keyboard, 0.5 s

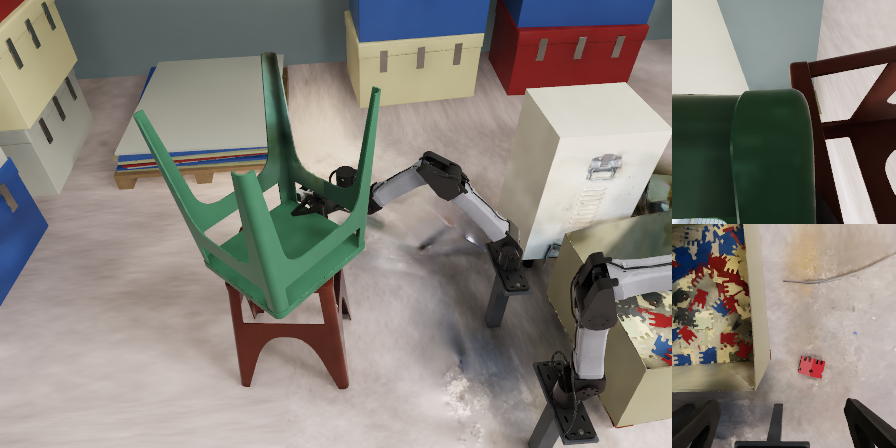R 784 875 585, 46 89 4, 5 2 -100, 92. L -160 991 1104, -88 -1 -48, 2 100 -6, 25. Camera 1469, -3 68 73, 100 4 0

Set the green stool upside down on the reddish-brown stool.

L> d1 f13 i4 l1 x25
